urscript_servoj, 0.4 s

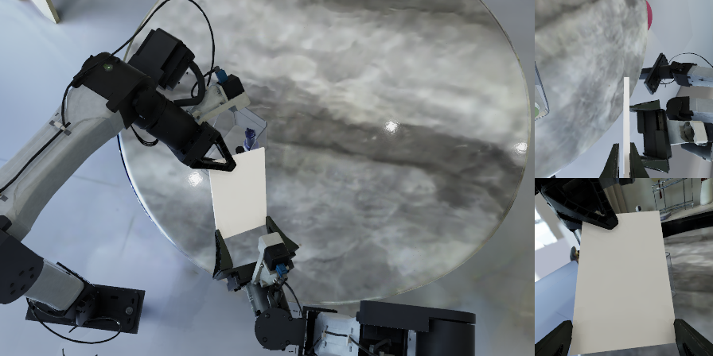R joints 90 102 24 75 64 21, 154 21 153, 90 43 -3, 41 -86 -30, 90. L joints -25 95 87 -72 47 9, 243 58 230, -21 -71 -67, -53 -49 69, 10. Camera 9 -34 957, 29 3 -96, 12 -99 0
servoj([1.5622, 1.7889, 0.4196, 1.3088, 1.1147, 0.3597]) # right
rq_move(6) # right
servoj([-0.4435, 1.6652, 1.5130, -1.2534, 0.8202, 0.1512]) # left
rq_move(229) # left

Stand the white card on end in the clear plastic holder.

servoj([1.5622, 1.7884, 0.4196, 1.3056, 1.1131, 0.3626]) # right
rq_move(21) # right
servoj([-0.4462, 1.6626, 1.5130, -1.2533, 0.8177, 0.1549]) # left
rq_move(255) # left
